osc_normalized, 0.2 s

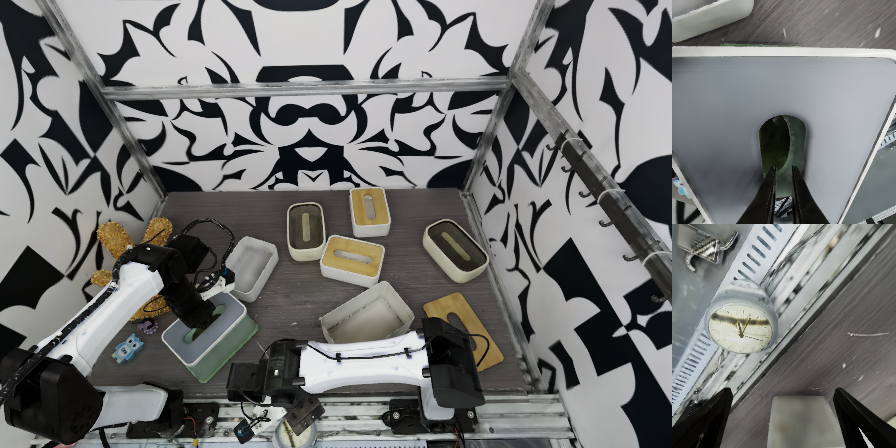R 20 11 121, 7 6 -100, 78 62 9, 87. L 182 234 134, -11 -10 -99, -62 -77 14, 15. Camera -133 -87 888, 63 0 -77, -1 -100 -1

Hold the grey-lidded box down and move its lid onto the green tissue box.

[-0.163, -0.049, -0.082, -0.090, 0.054, -0.076, -1.00, -0.001, 0.003, 0.000, -0.005, 0.003, -0.004, 0.45]
